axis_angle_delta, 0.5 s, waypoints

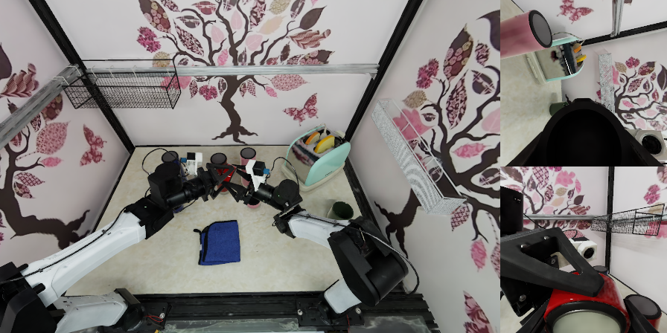R 329 -2 292, 39 89 24, 92 -39 -1, 64. L 328 5 296, 55 -82 -18, -8 -27 96, 64. Camera -58 -56 798, 64 -1 -77, -2 -100 0

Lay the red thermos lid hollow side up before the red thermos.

right position: 0.0 0.0 0.1; rotation: 0.91 -0.15 0.39 0.2; gripper: 2.2
left position: 0.4 -0.3 -0.1; rotation: -0.35 -0.93 0.10 0.4; gripper: 2.3
